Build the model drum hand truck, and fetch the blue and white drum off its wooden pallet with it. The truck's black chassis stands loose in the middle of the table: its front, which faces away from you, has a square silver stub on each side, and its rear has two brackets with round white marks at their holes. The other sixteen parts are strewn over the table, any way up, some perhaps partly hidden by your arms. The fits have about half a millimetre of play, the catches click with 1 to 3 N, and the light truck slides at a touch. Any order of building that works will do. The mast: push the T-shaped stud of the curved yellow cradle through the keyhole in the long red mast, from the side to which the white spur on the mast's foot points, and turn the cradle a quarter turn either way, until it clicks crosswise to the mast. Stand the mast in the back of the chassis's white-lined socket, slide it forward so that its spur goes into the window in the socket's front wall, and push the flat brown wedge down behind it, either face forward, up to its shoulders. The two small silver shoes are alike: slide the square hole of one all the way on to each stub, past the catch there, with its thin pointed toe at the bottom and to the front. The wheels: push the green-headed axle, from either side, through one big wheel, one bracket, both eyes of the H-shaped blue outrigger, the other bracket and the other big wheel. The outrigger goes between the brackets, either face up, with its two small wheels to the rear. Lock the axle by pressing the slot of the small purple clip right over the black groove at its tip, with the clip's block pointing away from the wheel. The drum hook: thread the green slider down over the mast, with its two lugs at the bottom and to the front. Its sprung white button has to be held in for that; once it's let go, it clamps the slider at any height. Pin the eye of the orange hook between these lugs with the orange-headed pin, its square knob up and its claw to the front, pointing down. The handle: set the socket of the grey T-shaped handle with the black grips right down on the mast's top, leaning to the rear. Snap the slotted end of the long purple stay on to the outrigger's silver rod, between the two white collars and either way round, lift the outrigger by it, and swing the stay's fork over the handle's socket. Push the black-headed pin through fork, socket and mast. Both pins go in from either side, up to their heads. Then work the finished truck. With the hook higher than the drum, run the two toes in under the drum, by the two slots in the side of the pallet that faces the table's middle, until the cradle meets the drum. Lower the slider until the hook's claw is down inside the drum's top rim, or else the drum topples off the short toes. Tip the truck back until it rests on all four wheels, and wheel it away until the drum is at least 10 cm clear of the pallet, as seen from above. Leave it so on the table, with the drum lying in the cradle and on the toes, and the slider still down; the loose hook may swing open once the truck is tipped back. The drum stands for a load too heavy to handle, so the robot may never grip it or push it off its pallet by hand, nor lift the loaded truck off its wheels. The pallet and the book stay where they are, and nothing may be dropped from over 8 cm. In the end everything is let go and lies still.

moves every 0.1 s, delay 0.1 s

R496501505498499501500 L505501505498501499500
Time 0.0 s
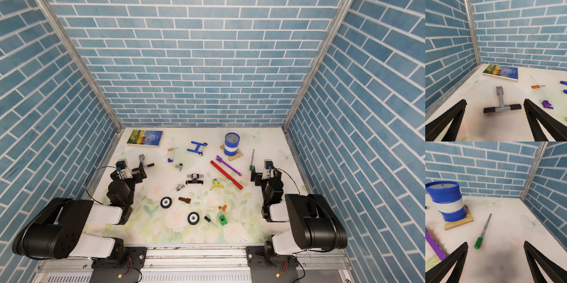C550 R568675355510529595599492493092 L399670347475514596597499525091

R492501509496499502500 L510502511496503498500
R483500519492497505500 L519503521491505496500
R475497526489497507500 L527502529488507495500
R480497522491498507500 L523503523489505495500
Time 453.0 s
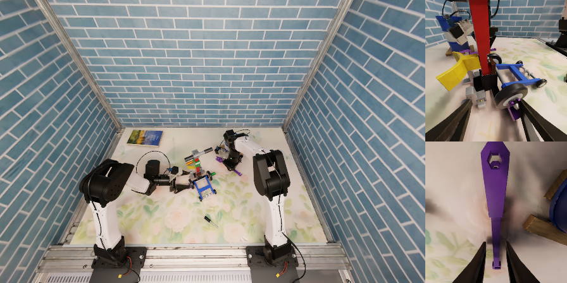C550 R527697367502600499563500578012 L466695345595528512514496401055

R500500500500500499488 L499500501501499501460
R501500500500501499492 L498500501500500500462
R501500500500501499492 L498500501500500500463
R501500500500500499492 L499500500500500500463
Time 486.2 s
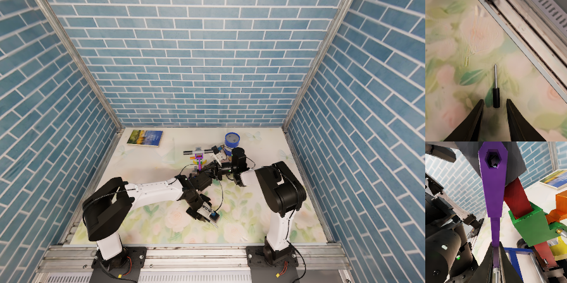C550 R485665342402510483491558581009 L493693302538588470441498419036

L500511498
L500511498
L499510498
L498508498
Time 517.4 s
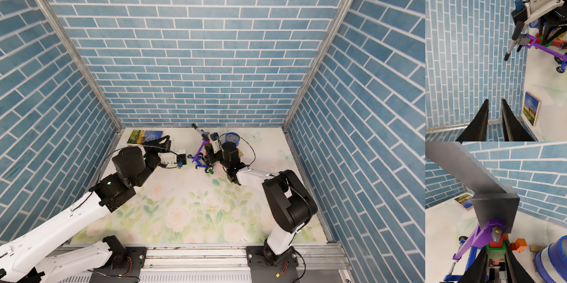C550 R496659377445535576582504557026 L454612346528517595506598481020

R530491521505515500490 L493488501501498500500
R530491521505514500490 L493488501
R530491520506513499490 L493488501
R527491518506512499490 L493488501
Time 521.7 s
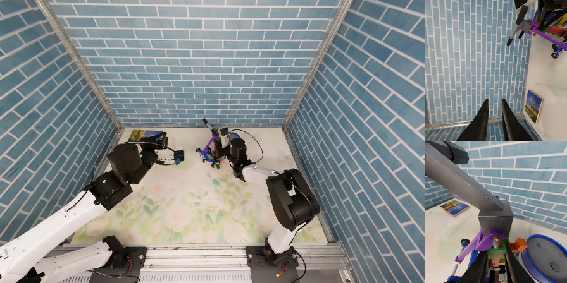C550 R508656385452530582587504549026 L452609347526516595506598482020

R516504509501503497490
R515504509501503497490
R516504509501503497490
R516504509501503497490
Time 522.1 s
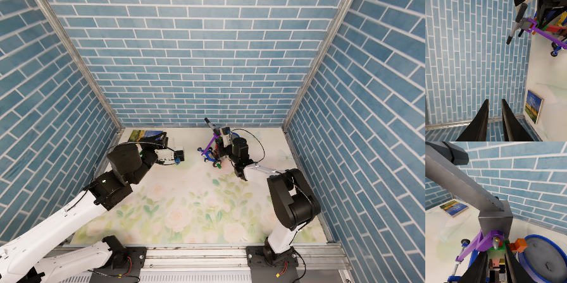C550 R510655386452529583587504549026 L452609347526516595506598482020

R514505508501503497490
R512505507501503497490
R507505505501502497490
R504505503500502497490
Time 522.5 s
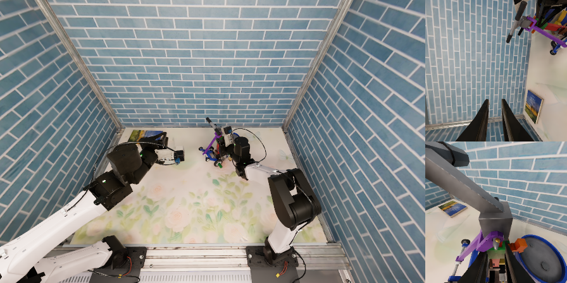C550 R511655386452529583587504549026 L452609347526516595506598482020

R504505503500502497490
R503505503500502497490
R502505503500502497490
R503505503501502497490
R503506503501502497490
R504506503501503497490
R503506503501503497490
R504506503500503498490
R504505503
R503505502
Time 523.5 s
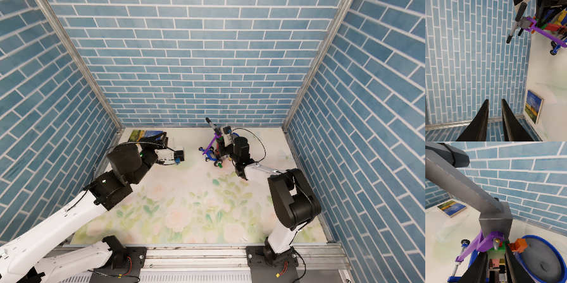C550 R511655386454529584588502548026 L452609347526516595506598482020

R502505502
R502505501
R501505501
R501505501
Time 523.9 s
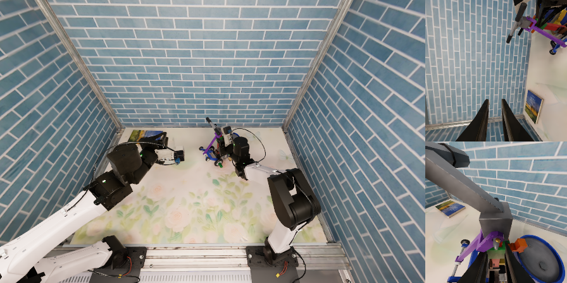C550 R511655387455529584588501547026 L452609347526516595506598482020

R501505500
R501505500
R501505499
R501504499
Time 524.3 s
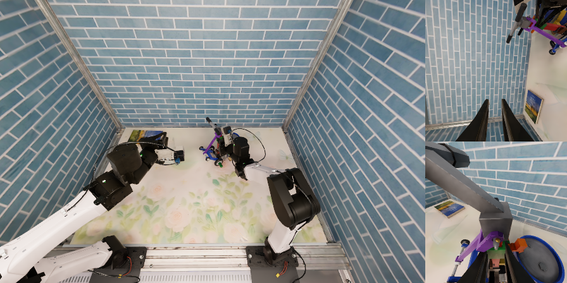C550 R511655387455529584588501547026 L452609347526516595506598482020

R500504499
R500504499
R501504499
R500504499
R500504499
R500504499
R500504499
R500504499
R500504499
R500504499
R502504500
R503503500
R503502501499500499490
R504500501500501499490
R505500501
R506500502
R507500502
R508500502
R508500502
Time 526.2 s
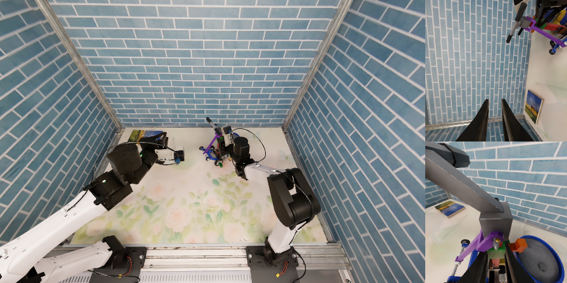C550 R512655387454529584588501547026 L452609347526516595506598482020

R507500502
R506500501
R505499501
R505500501
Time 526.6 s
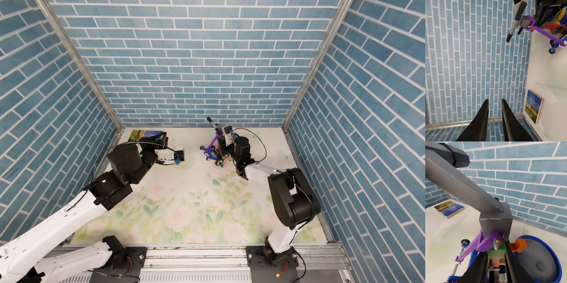C550 R512655387455529584588501547026 L452609347526516595506598482020

R505500501
R504500501
R503500501
R502500500
hold
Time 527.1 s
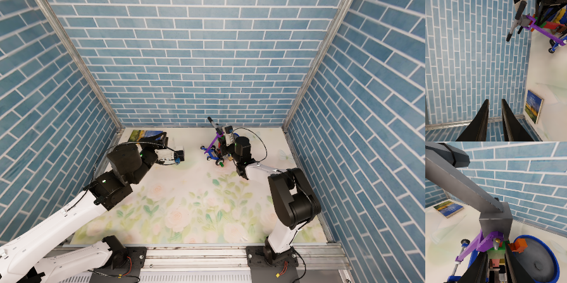C550 R513655388455529585588501547026 L452609347526516595506598482020

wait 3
R500500500500500500509
R499501500
R498504499
R497507498499499500500
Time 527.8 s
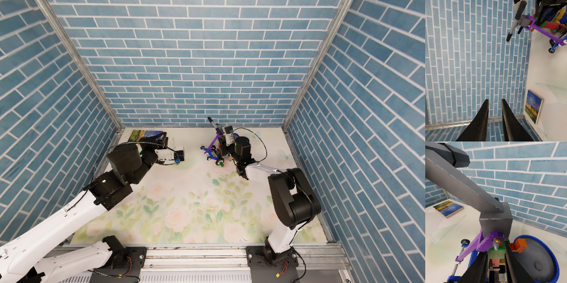C550 R513655388455529585588501547026 L452609347526516595506598482020

R496509497498499500500
R497512497497499500500
R497515496496499500500
R497518496495499499500
R498520495494499499500
R498523495493500499500
R498526495493500498500
R498527495493500498500
R498528495493500499500
R498527495494499499500
R497526496495499499500
R497526496496499500500
R497526497497499500500
R497525497
R497525498497499500500
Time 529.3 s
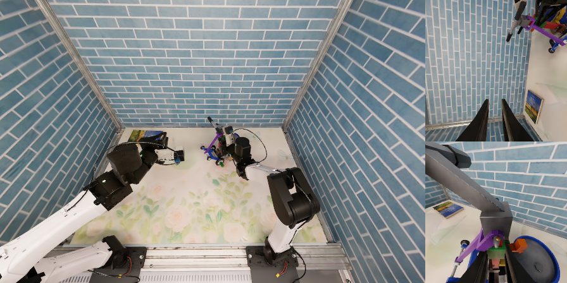C550 R513655388455526585588500547026 L452609347526516595506598482020

R498525498497499500500
R500524498497500500500
R499524498496500500500
R499525497496500500500
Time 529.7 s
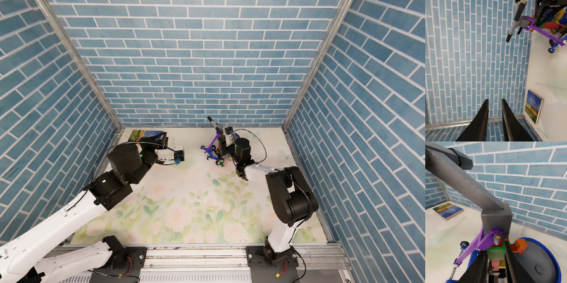C550 R513655388455524586588500547026 L452609347526516595506598482020

R499525497495500499500
R500525497495500499500
R500525497494500499500
R500524497494500499500
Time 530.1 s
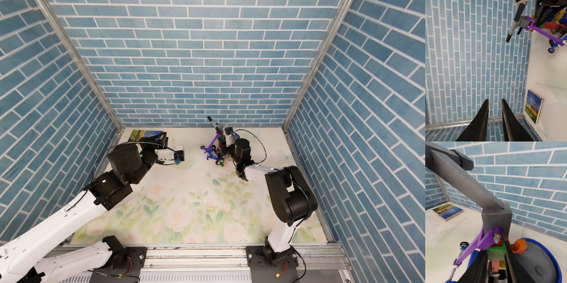C550 R513655388455522586588500547026 L452609347526516595506598482020

R500525497493500499500
R500525497493500499500
R500525497493500499500
R500525497493500499500
R500523497493500499500
R499521497494500499500
R498518496494500499500
R497514496495499499500
R496511496496500499500
R496509496496500499500
R496506497497500499500
R496504497497500499500
R496503497497500499500
R496503497497500499500
R496503497497500499500
R496503497
R496503497
R496503497
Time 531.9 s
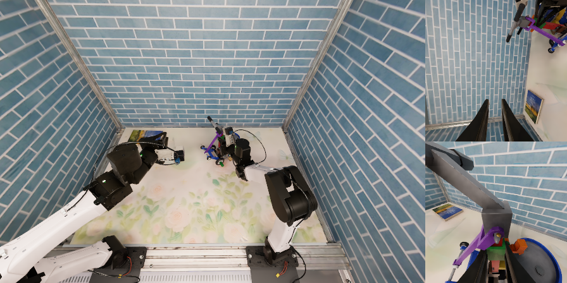C550 R513656388456524586589500546026 L452609347526516595506598482020

R496501497
R496499498
R496499498
R496498498
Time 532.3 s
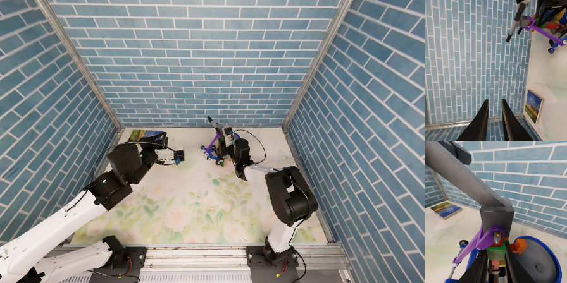C550 R513656388456525586589499545026 L452609347526516595506598482020

R497499499
R498499499
R498498499
R497499499
R498499499
R499499499
R498499499
R498498499
R499498500
R499498500
R499497500
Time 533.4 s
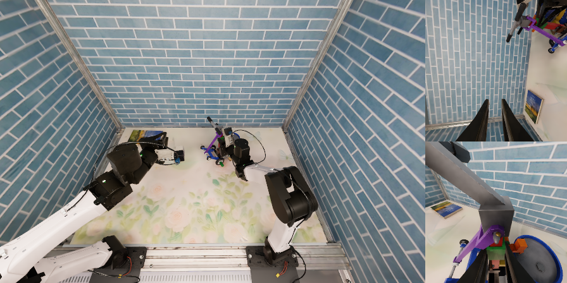C550 R513657388456526586589500546026 L452609347526516595506598482020

R499497500
R500497501
R500497500
R499497500
R499497500
R499497500
R500497501
R500497501
R500497501
R499497500
R500499501
R502501501500500500500
R503504501
R501507500498500499500
R501508500
R501510500
R502512500497501499500
R502514500497501499500
R502515500
R502517500
R502518500497500499500
R502518500
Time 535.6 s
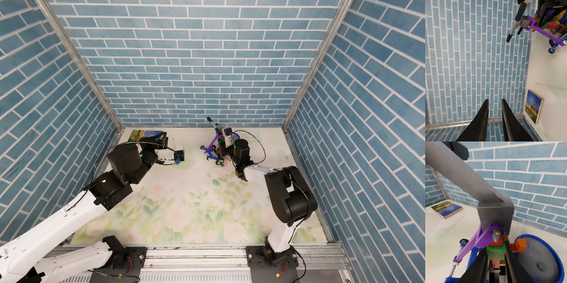C550 R513658388456526586589500546026 L452609347526516595506598482020

R502516500
R502514500
R501514500
R501512500499500499500
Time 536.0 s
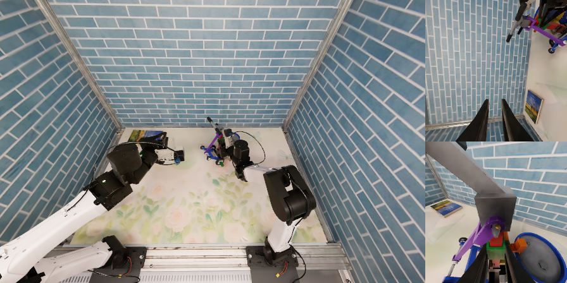C550 R513659388456526586589500546026 L452609347526516595506598482020

R501511500
R501509501500500500500
R501507501
R501507501
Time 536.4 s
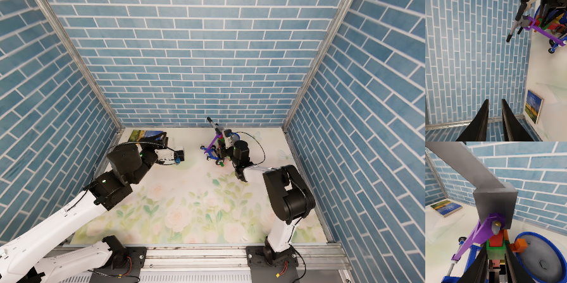C550 R513660388456526586589500546026 L452609347526516595506598482020

R501505501
R501505501
R500505501
R500504501
R500502501
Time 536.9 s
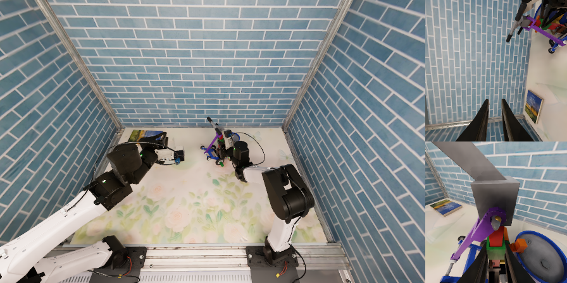C550 R513661388456527586589500546026 L452609347526516595506598482020

hold
hold
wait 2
R499499500501500500490
R498499499
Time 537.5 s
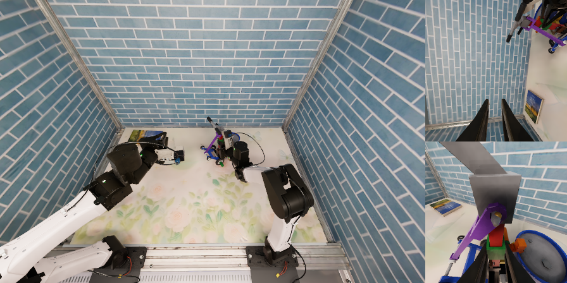C550 R513661388456526586589500546026 L452609347526516595506598482020

R497499499502500498490
R497499499502500497490
R497499499502500496490
R498498499502501496490
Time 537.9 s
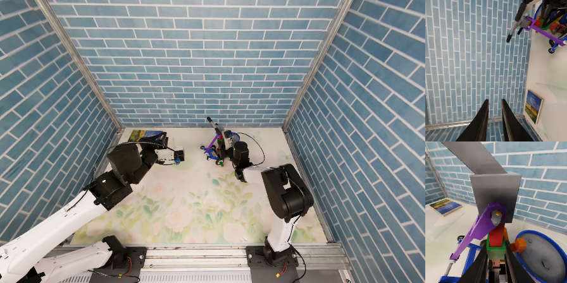C550 R513661388456526586589500546026 L452609347526516595506598482020

R497499499503501495490
R496499498503501493490
R496498498504501492490
R496498498504501492490
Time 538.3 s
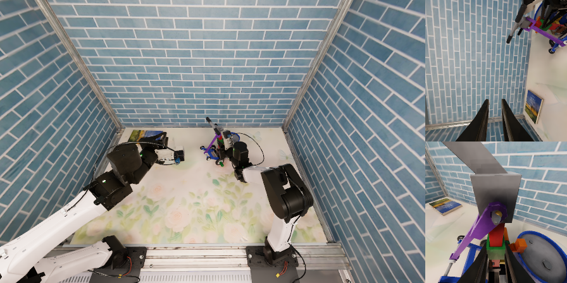C550 R512661388456526586589497546026 L452609347526516595506598482020

R495498497504501491490
R495498497505501490490
R494498496505501490490
R494498496505502490490
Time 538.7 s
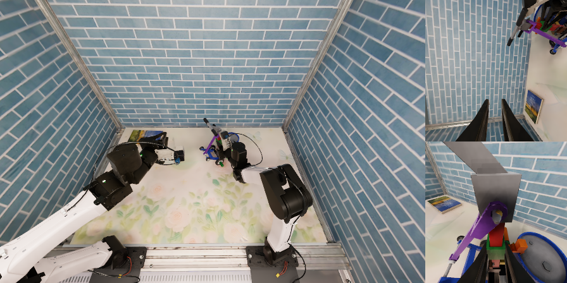C550 R510661387457526586588492547026 L452609347526516595506598482020

R494498496506502489490
R493498495506502488490
R492498495506502486490
R490499494507501485490
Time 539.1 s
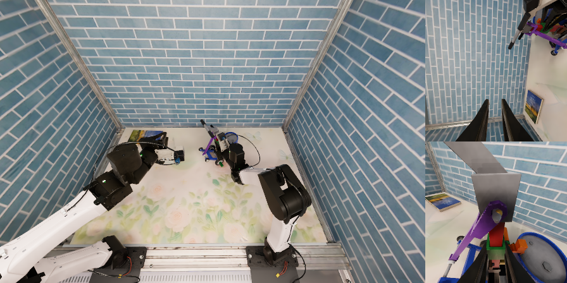C550 R507661385459525588587483545026 L452609347526516595506598482020

R489499493507501484490
R489500493508501483490
R490500493508502483490
R490501494508502483490
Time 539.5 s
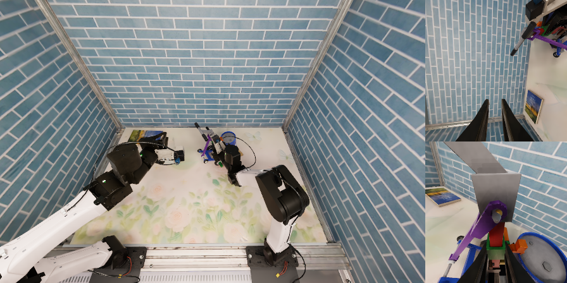C550 R503661383461524589584471545026 L452609347526516595506598482020

R491502494508503483490
R491502495508503483490
R491503495508503483490
R492503495508503483490
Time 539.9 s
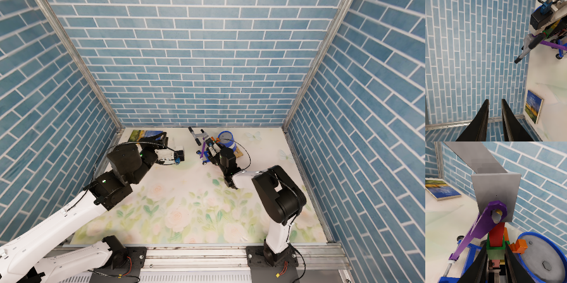C550 R498661381464523590580458543026 L452609347526516595506598482020

R492504495508503483490
R493505495508503483490
R494506496508503483490
R494506496508503484490
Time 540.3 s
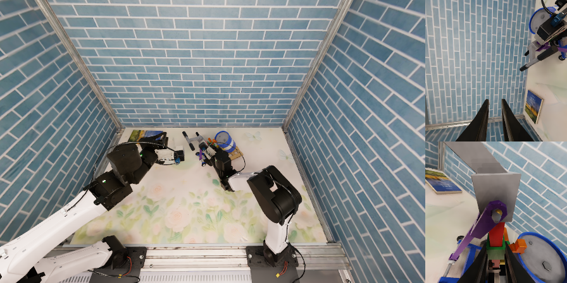C550 R494662379466521592574446540026 L452609347526516595506598482020

R494507496508503484490
R494508496508503484490
R494508496508503483490
R494508496508503484490
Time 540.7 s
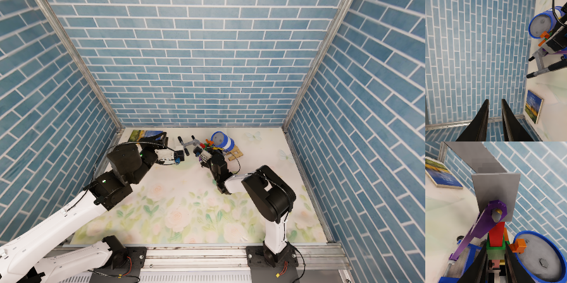C550 R491663377468518593567435536026 L452609347526516595506598482020

R494509496507504484490
R494509496507504485490
R493508496506503487490
R492507496505503489490
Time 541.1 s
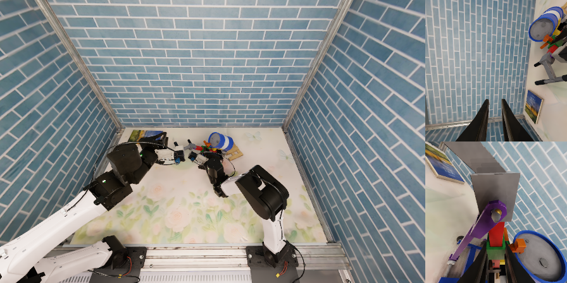C550 R488666375471516594557424530026 L452609347526516595506598482020

R488505494503503493490
R483501492502503496490
R476500488501503498490
R470500486
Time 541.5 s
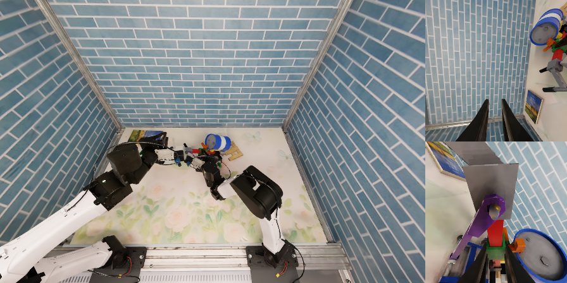C550 R482667372473514595555421528026 L452609347526516595506598482020

R465500483
R463500483
R464500483
R465500483499503499490
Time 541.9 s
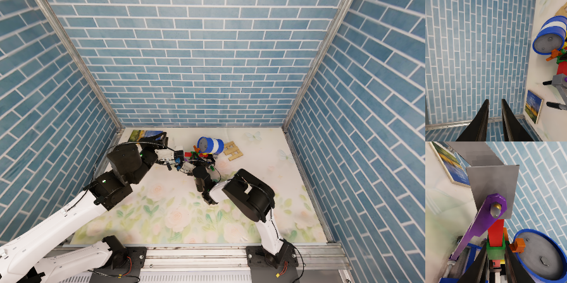C550 R471667365472514595554420527026 L452609347526516595506598482020

R466500483498503499490
R465500483498503499490
R465500483498503499490
R467501484
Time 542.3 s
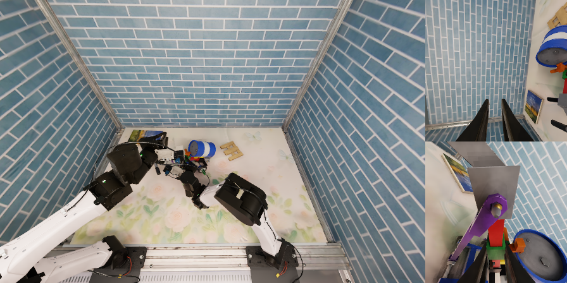C550 R461667360473514595554420527026 L452609347526516595506598482020

R476501488
R481501491
R484501493
R485501493
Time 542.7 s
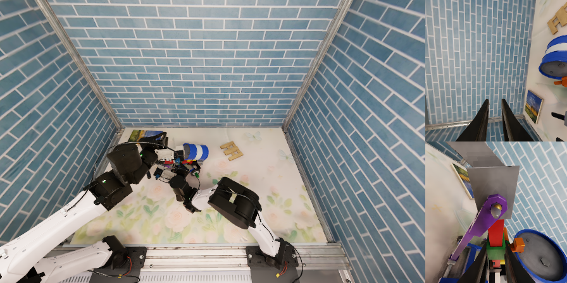C550 R454667357473514595554420527026 L452609347526516595506598482020

R485500492
R488501493
R488500493
R489500495
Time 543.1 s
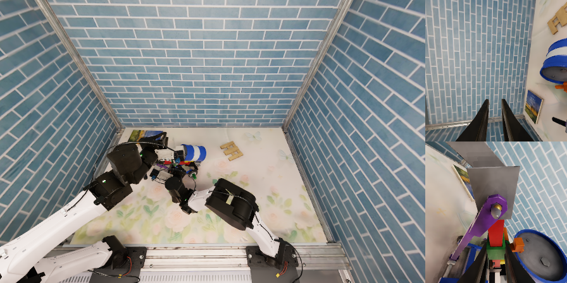C550 R451667355474514595554420527026 L452609347526516595506598482020

R490500495
R493499497
R497498499
R499497500
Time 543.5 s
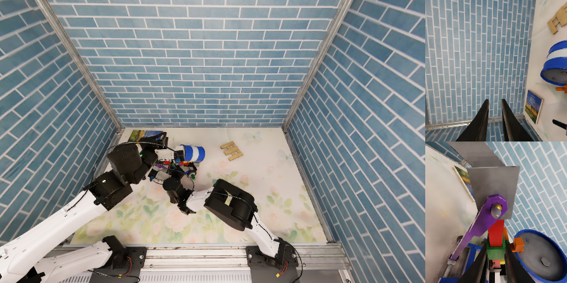C550 R450667355474514596554420527026 L452609347526516595506598482020

R499497500
R499497500
R499497500
R499497500
R500497500
R500497500
R500497500
